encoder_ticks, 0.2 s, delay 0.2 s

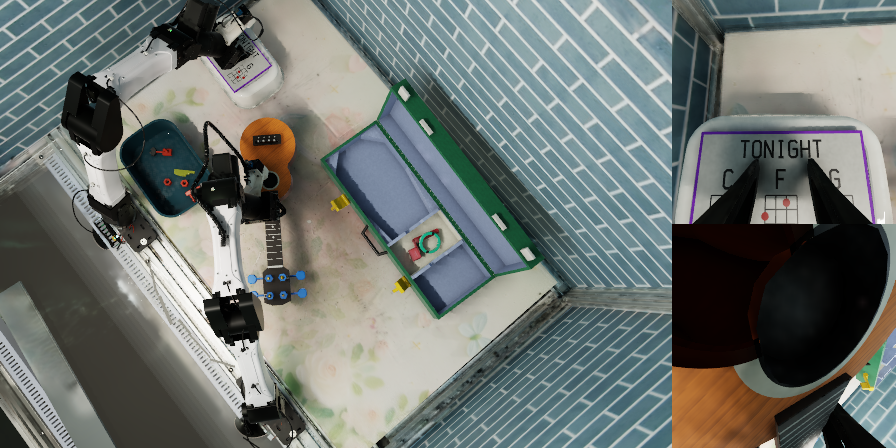R joints 59 143 133 -83 28 6, 305 54 75, 36 -29 -89, 71 -53 46, 47. L joints 19 119 89 -27 12 17, 504 439 85, 58 -2 -82, -4 -100 0, 49. Camera 307 -181 1269, 8 10 -99, 77 -64 0
2724,3674,3556,1099,2366,2120,47,2266,3403,3066,1746,2184,2246,49

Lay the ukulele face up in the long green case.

2724,3686,3574,1091,2368,2123,3,2267,3406,3066,1738,2180,2247,50
